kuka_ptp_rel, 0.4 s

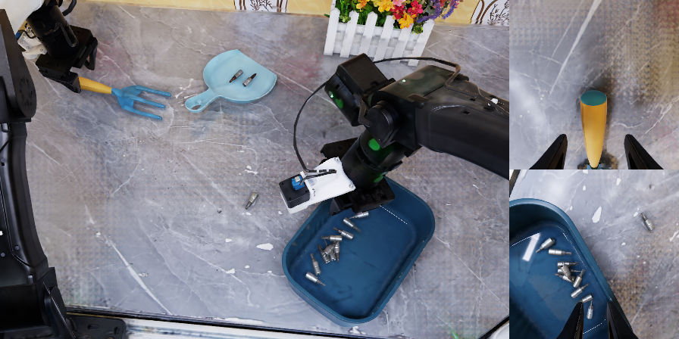R joints 37 91 65 -56 -16 -81, 215 -85 111, -5 29 -96, 88 47 9, 22. L joints 12 141 122 -65 3 -64, 494 403 37, 11 -3 -99, 97 -23 12, 55. Camera -118 -4 726, 52 5 -85, 9 -100 -1

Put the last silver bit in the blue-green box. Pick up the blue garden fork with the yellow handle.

R: PTP_REL {A1 5.05, A2 13.19, A3 18.52, A4 -6.65, A5 1.85, A6 -6.73}
R: GRIP(23.2)
L: PTP_REL {A1 0.08, A2 0.26, A3 -0.40, A4 0.66, A5 0.01, A6 0.08}
L: GRIP(56.3)
